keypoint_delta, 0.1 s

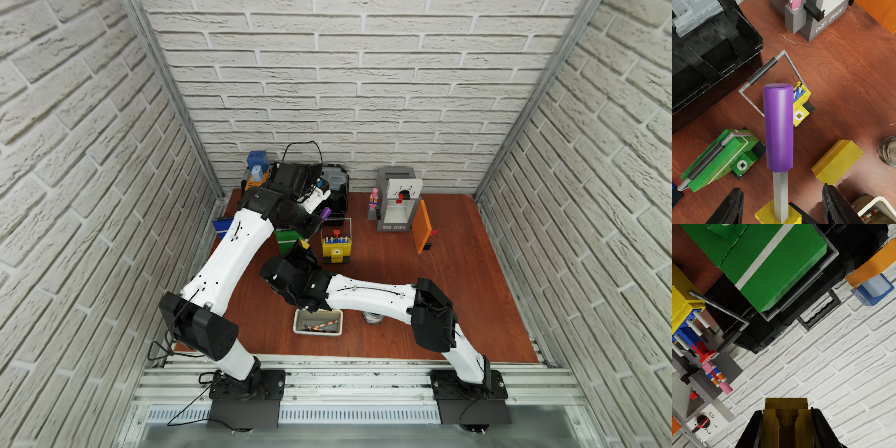R -95 663 441, -3 29 96, -73 -66 18, 29. L -63 595 474, 34 83 45, 76 5 -65, 49. Camera 885, 1 78 62, 100 -1 0

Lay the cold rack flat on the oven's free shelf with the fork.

R500503500480480505523519495 L500500500497499503504500498
